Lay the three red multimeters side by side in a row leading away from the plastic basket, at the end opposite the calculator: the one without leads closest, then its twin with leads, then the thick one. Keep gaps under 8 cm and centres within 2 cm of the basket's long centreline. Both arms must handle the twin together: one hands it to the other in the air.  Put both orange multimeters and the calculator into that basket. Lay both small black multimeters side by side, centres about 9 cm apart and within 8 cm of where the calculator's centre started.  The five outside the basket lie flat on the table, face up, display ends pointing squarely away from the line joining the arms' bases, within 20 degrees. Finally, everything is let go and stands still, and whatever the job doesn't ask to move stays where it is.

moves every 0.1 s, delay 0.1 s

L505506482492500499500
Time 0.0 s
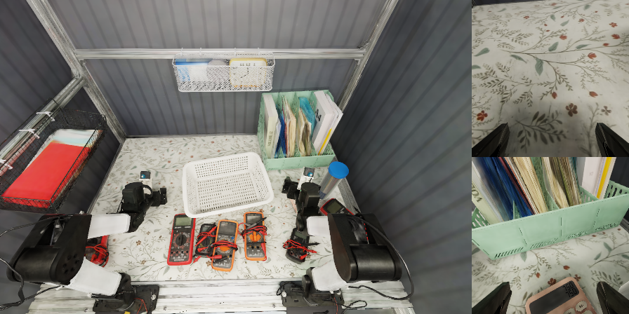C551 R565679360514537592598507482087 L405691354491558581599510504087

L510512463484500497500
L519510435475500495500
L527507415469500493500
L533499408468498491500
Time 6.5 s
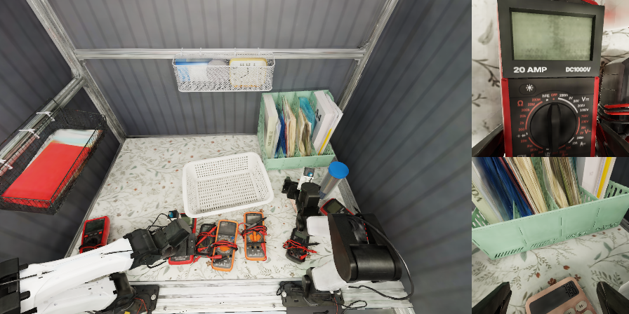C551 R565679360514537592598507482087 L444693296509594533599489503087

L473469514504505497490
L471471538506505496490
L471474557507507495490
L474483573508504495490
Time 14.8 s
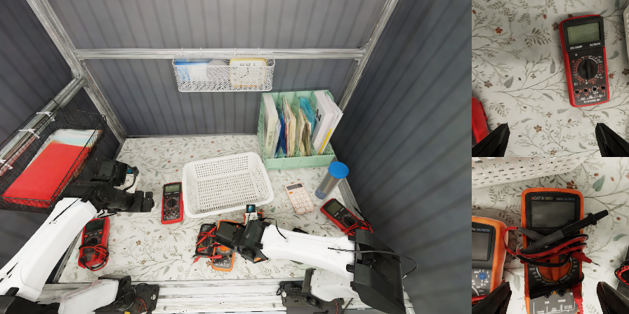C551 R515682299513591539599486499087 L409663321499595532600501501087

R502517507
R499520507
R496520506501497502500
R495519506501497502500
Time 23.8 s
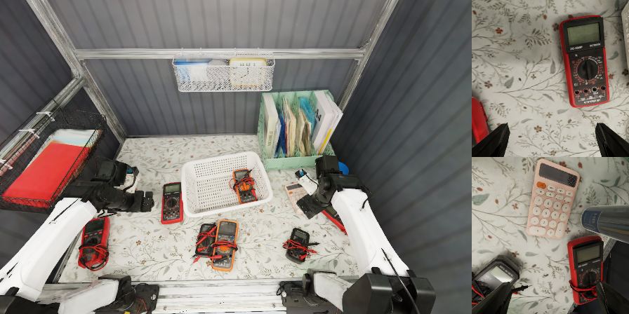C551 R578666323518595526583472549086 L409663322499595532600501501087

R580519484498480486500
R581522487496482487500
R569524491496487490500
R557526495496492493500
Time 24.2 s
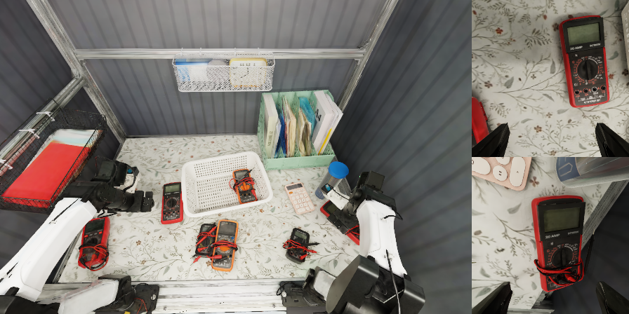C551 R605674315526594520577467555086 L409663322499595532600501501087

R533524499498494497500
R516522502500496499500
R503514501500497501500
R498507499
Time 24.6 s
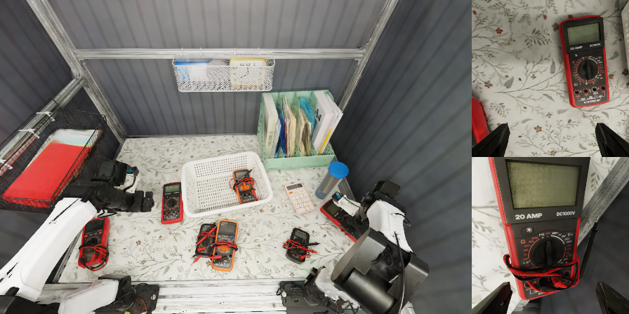C551 R613683313526595517575469558086 L409663322499595532600501501087

R498501500
R498500499
R498500499
R498499499
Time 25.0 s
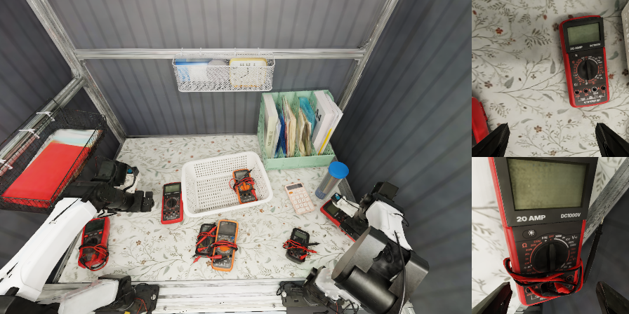C551 R613683314526595517575469558086 L409663322499595532600501501087

R498499499
R498499499
R498499500
R499497500
R499497500
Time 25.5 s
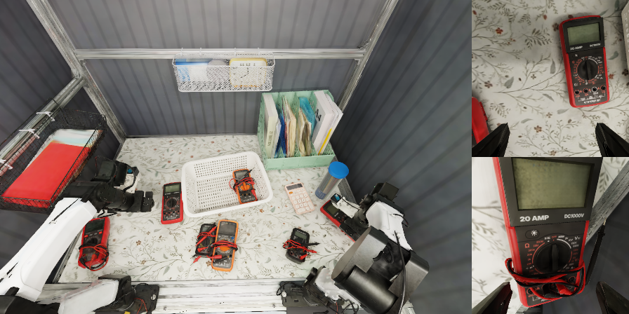C551 R612683313525595518574469559086 L409663322499595532600501501087

R500497500
hold
hold
hold
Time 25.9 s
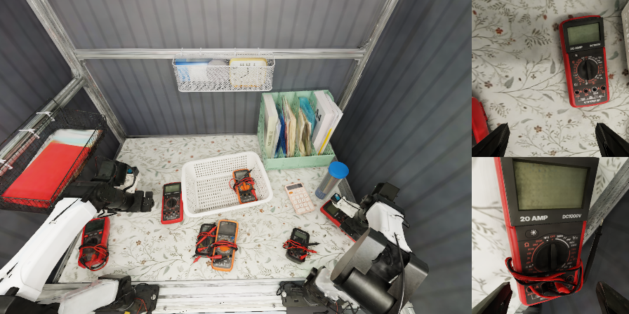C551 R612683314526595519574468559086 L409663322499595532600501501087

R502505502500502499500
R505510504501503498500
R504516504502502498500
R504520503501502498500
R502521502
R503519502500502500500
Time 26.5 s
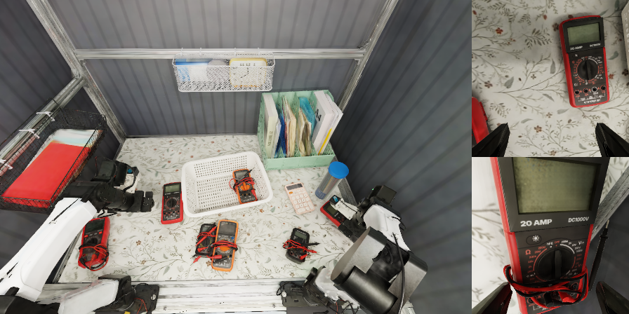C551 R612688313526594520574467559086 L409663322499595532600501501087

R503514502498502501500
R504510503497502502500
R504507503496501504500
R505504503495501506500
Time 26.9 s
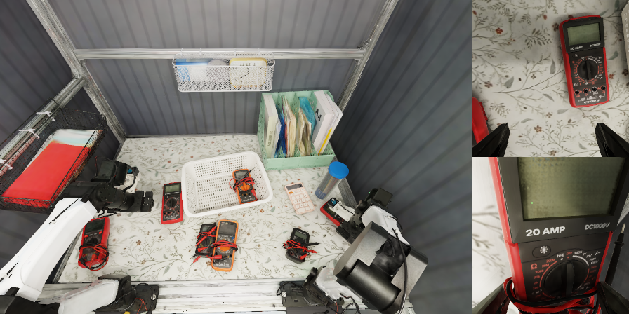C551 R612692313524595518574470560086 L409663322499595532600501501087

R505502504495501506500
R504503503494501507500
R503503502495501507500
R504502504496501506500
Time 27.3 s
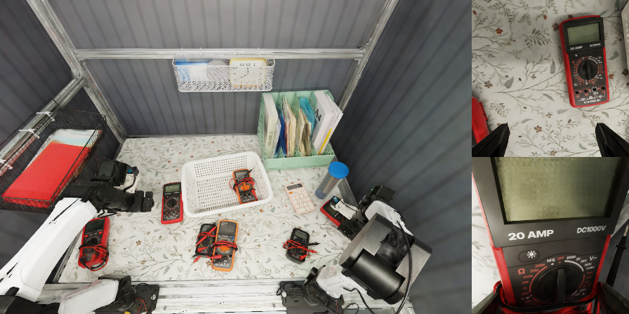C551 R614692314520597513576476560086 L409663322499595532600501501087

R503502503497501504500
R502502502498501503500
R501503502
R501502502
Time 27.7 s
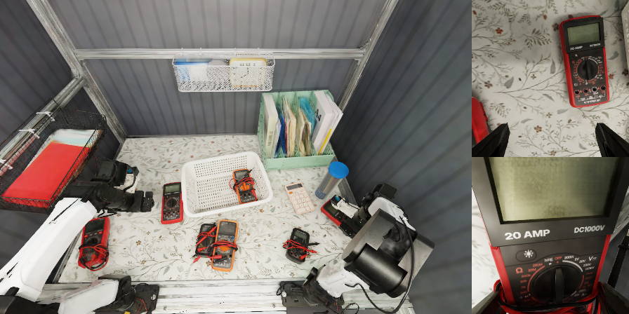C551 R614692315518598512577478560086 L409663322499595532600501501087

R501503502
R501503502
R501503501
R500502501
hold
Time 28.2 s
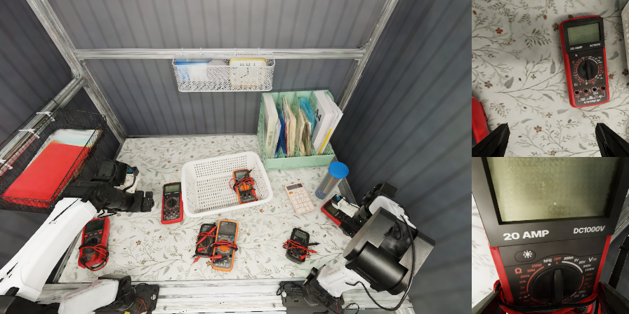C551 R615692315517598511577480560087 L409663322499595532600501501087

hold
hold
R500502500500500500460
R500502500500500500460
R500502500500500500460
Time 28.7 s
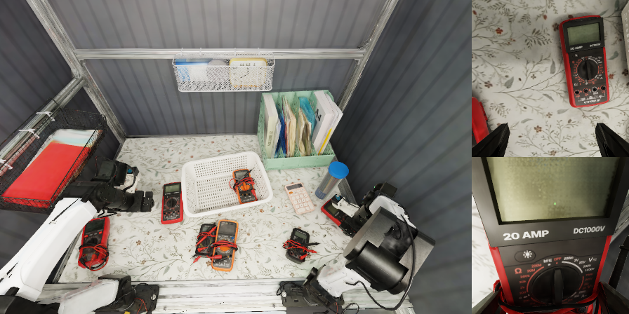C551 R615692315517598511577480560087 L409663322499595532600501501087

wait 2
R494494492
R488487484
R478478470499506501490
R469470457498511501490
R459466453497522501490
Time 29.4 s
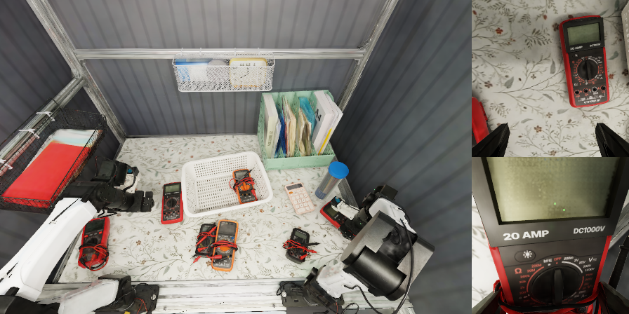C551 R610689309515598509580483558087 L409663322499595532600501501087

R452468451495532500490
R448473461494537501490
R446476472495539500490
R449478482496539500490
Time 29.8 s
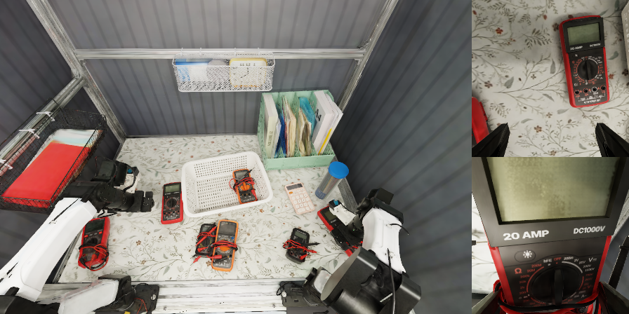C551 R596679299516599502593485534087 L409663322499595532600501501087

R453478487497539499490
R456479489496538499490
R457479492496538498490
R456481492495538498490
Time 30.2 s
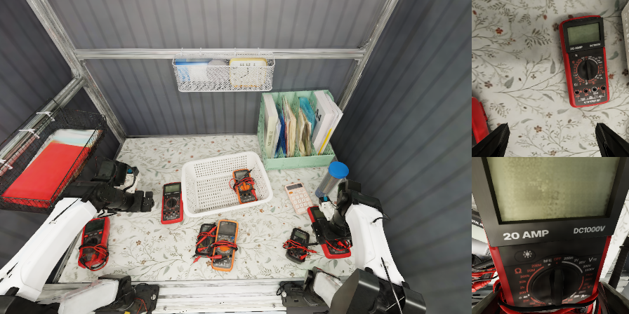C551 R579675298512599493599489506087 L409663322499595532600501501087

R454483491494538499490
R451484490494539499490 L512498488495499495495
R449483490495540500490 L523496476491498490495
R445482490494541501490 L547487464487496480495
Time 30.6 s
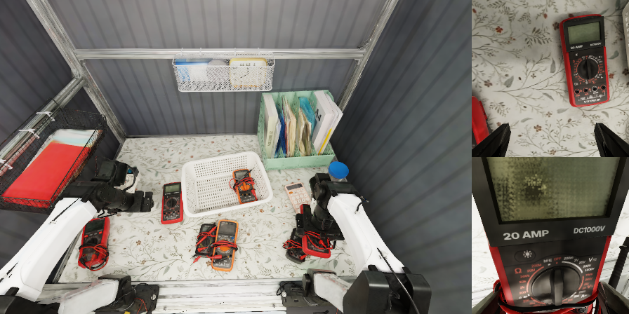C551 R562672297507598483597489478087 L410663320500595530600499502082

R443481491493543501490 L567477456486494471500
R437480491490544503490 L580468454487492465500
R432479490488545504490 L584463453488490462500
R426477489483545507490 L586465457489488461500
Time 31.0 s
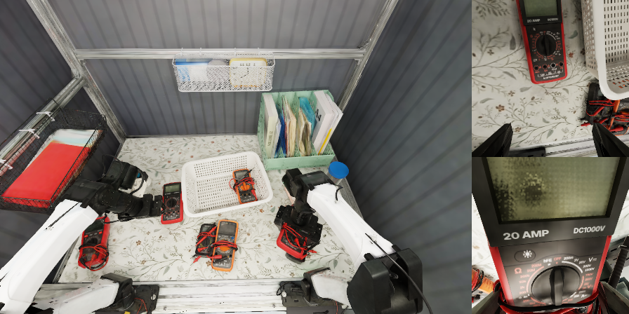C551 R542669298496597475583490446087 L432656309526594522596473505080

R422475489480544509490 L587467462490487460500
R420472491477541514490 L587466467492486460500
R418470494475538518490 L587467470493485460500
R423470496477532521490 L579470476495487464500
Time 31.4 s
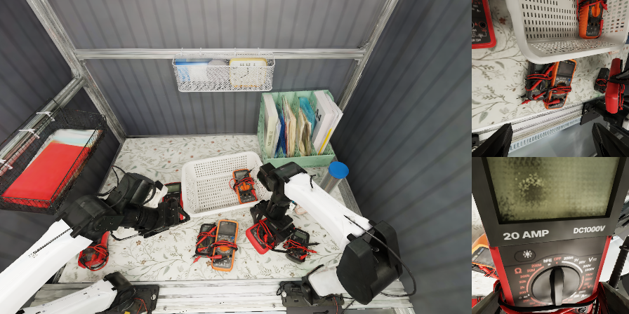C551 R517663297473589463559485421087 L458647296556581520580442512080

R427471498479527522490 L571472483497488468500
R445476496484519518490 L551484495499491479500
R460480496489513513490 L537495502501495487500
R479485495494507508490 L520501505501497494500
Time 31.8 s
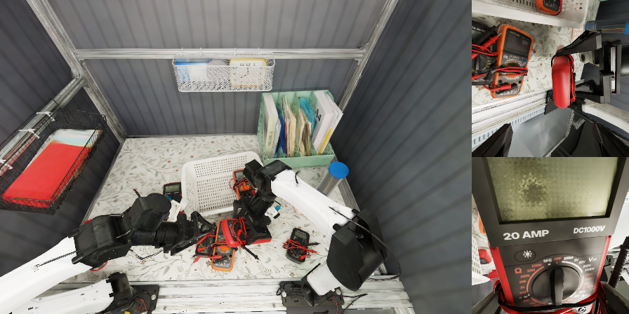C551 R500660298451576458544480412087 L476643289572567520565426517080

R491488494498502504490 L509505503500499498500
R496490493 L504503500
R498490493 L503501499
R498490493 L503501499
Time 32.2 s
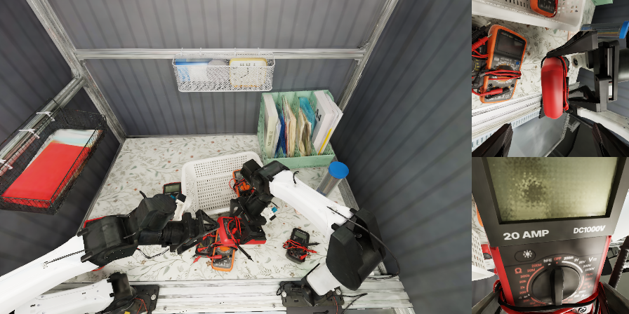C551 R498659298449575458542479412087 L478644291572566521564425518080

R498490493 L502501499
R498490493 L503501499
R498490493 L503501499
R498490493 L502501499
R499491494 L502501499
R499492496
R500493498
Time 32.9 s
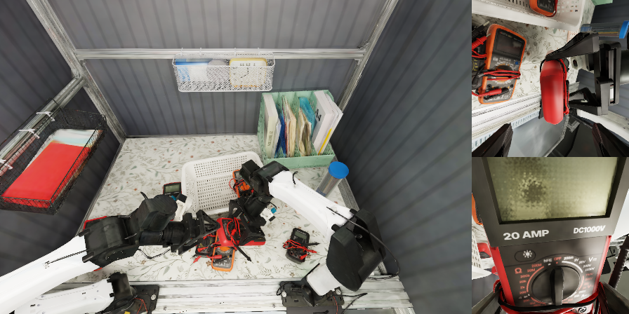C551 R497658296448574457543479412087 L479645291572566521563425518080

R500496499
hold
hold
hold
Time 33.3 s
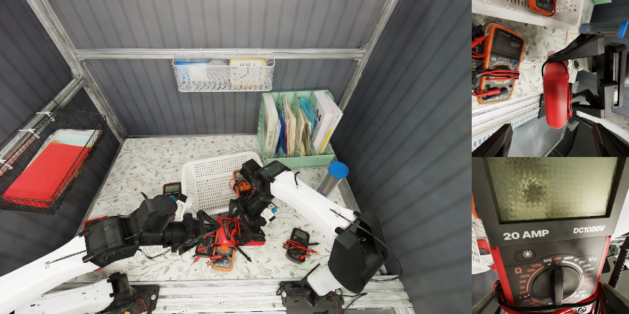C551 R497657296448574457543480412087 L479645291573566521563424517080

hold
L507505502
L516511505501500501500
L525518508
L529523511
L527520512
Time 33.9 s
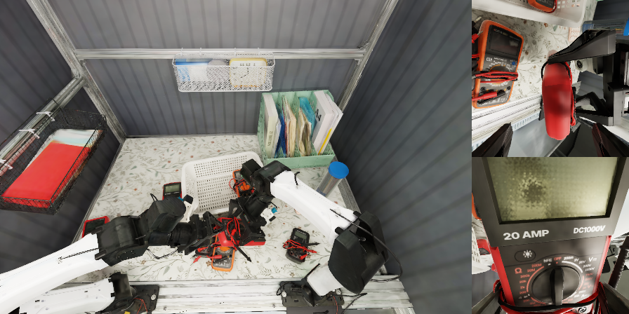C551 R497657296448574457543480412087 L484650291571567519565426517080

L525515512502498498500
L517505509502498497460
L510500507502498498460
L505498505501499498460
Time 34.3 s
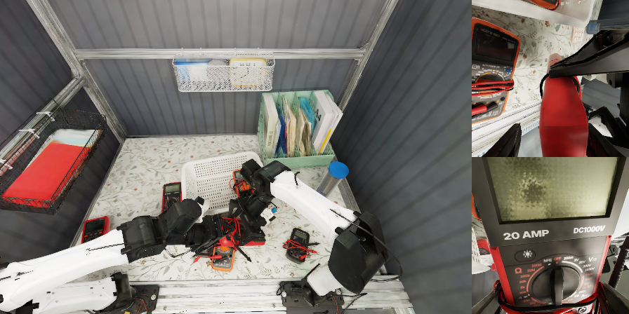C551 R497657296448574457543480412087 L490654293572567520564425517041

L502499504501499500460
L502500503501500500462
L502500503502500500462
L502500503502500500462
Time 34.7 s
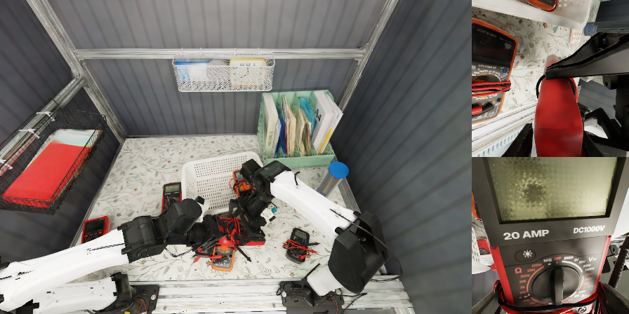C551 R497657296448574458543480412087 L490654294572566521564425518038

L502500503
L502500502
L501499502
L501499502
hold
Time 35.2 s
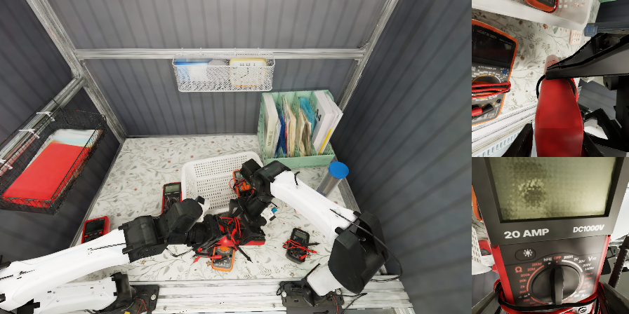C551 R497657297448575458543480412087 L490655294572566521564425518038

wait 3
R500499498498500500514
R500499498
R500499498
R501501499 L500496501
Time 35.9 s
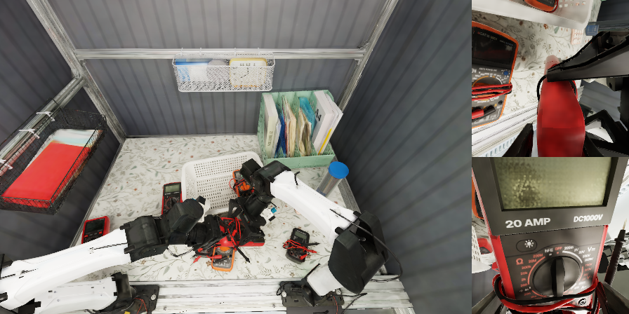C551 R497656296446572457543480412087 L491656294571568520566427515037

R503503501 L500492501499498497490
R504502501 L498494500506505499490
R504502502 L496497499513511501490
R506499504 L494499498515513501490
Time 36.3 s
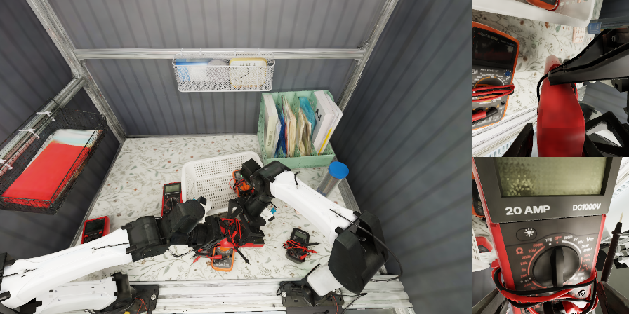C551 R497656296446572457543479412087 L490657293570568520568427510037

R508496507 L494499498514511501490
R510491511 L496497499509507500490
R512490514 L498494501506504498490
R516487518504499498500 L500491501503503496490
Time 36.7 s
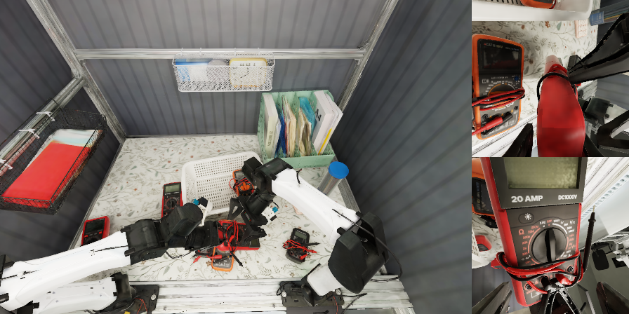C551 R498652297446572456543479412087 L488660293569569521571430497037

R520486518505499497500 L501490500502501496490
R530500525516500491500 L495482497500501491490
R539516530526501485500 L488474494498500485490
R559528533533484475500 L467461495497495477490
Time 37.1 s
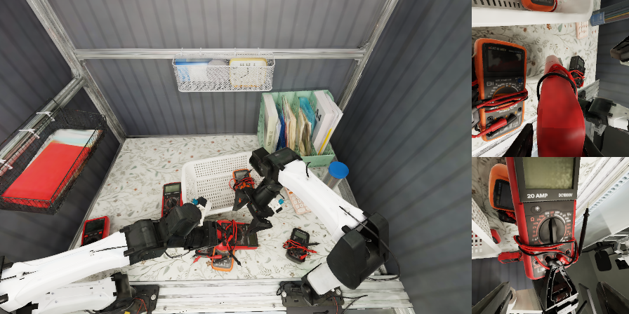C551 R504649302447577463541484410087 L485660293570568522570429496037

R574531535536467467500 L452451495496490471490
R577530542538455465500 L437448506499478470490
R576527546539449466500 L428452514501469473490
R572520548539445470500 L423465522501459479490
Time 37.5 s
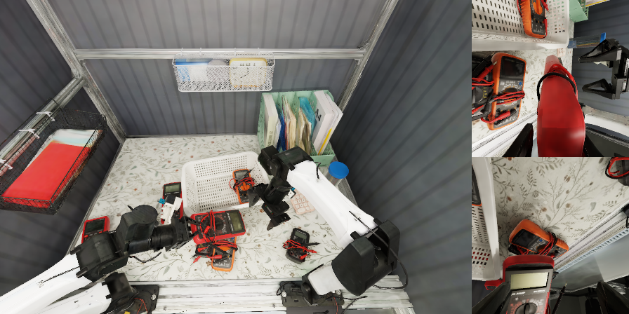C551 R522655309477595480566500425087 L465645297578545543547412505037

R569515549539443472500 L419477528500453484490
R565507550541443475500 L418485533499449488490
R562502552543443478500 L416489537499447490490
R555502547538450483500 L417497540496446492490
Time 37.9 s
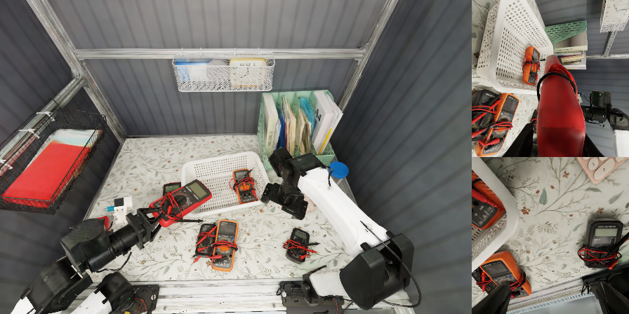C551 R540660317497600506595505468087 L439638306551533580528406521037

R548503542533456486500 L419500542495447493490
R535504533524469489500 L425507544491452493490
R526506525516479492500 L431512548489455492490
R516503520511489494500 L444520547487465490490
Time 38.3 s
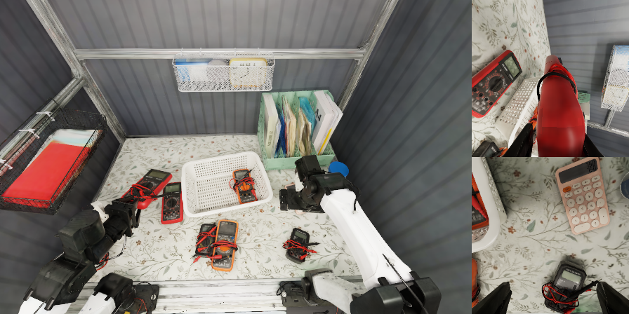C551 R553663322497597526600503500087 L414646319502546589510412546037

R512501516508496496500 L457522546488473489490
R509499515507499496500 L474521535495484490490
R508498514507501496500 L488520524500492493490
R508498514507501496500 L499511514506497495490
